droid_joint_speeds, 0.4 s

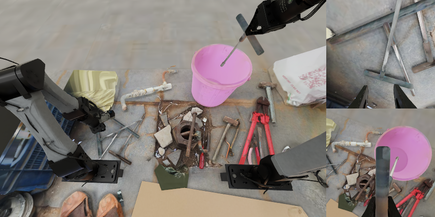R joints 5 99 114 -74 -10 -14, 401 -243 609, 48 22 -85, 39 -92 -2, 19. L joints 25 132 40 5 2 76, 239 414 140, 6 -1 -100, -78 -62 -4, 39. Camera -13 10 863, 47 5 -88, 3 -100 -4

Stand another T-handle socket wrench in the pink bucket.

[0.00, 0.01, 0.02, -0.02, 0.00, 0.00, 1.00, 0.05, 0.08, 0.06, -0.01, -0.03, 0.11, 0.58]
